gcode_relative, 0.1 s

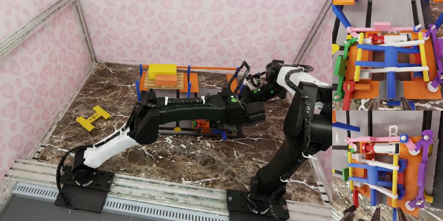R 336 -234 145, 20 55 -81, 10 -83 -54, 18. L 273 -162 130, 70 6 -71, 8 -100 0, 25. Camera -278 -32 746, 67 10 -74, 15 -99 0

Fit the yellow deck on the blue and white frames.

T1 G91 G1 X0.3 Y-1.1 Z0.7 A-0.3 B-0.3 C0.0 S19.5
T2 G91 G1 X6.8 Y7.2 Z3.8 A0.5 B0.7 C0.0 S51.7
